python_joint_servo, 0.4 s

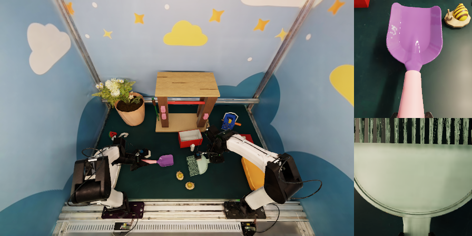R joints 30 91 64 -59 -5 -69, 238 -158 96, 0 9 -100, 99 16 1, 22. L joints 10 87 39 -41 53 90, 231 208 71, 11 -78 -62, -99 -15 0, 22. Camera -105 57 884, 64 -2 -77, 0 -100 2
right.servo_j([0.529, 1.581, 1.110, -1.038, -0.089, -1.209])
right.gripper.move(0.022)
left.servo_j([0.181, 1.524, 0.676, -0.716, 0.919, 1.574])
left.gripper.move(0.022)

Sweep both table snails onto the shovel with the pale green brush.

right.servo_j([0.563, 1.612, 1.033, -0.914, -0.115, -1.164])
right.gripper.move(0.005)
left.servo_j([0.124, 1.151, 0.542, -0.891, 0.752, 1.431])
left.gripper.move(0.004)
